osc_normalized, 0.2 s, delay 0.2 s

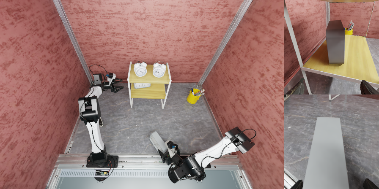R 72 -98 73, 74 50 -45, 55 -83 -3, 76. L 517 218 216, 24 -97 -6, -97 -24 0, 75. Camera -138 66 881, 64 -2 -77, 0 -100 2

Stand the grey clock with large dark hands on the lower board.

[-0.003, -0.004, 0.001, 0.004, 0.004, 0.002, 1.00, -0.004, -0.001, 0.001, -0.005, 0.007, -0.004, -0.67]
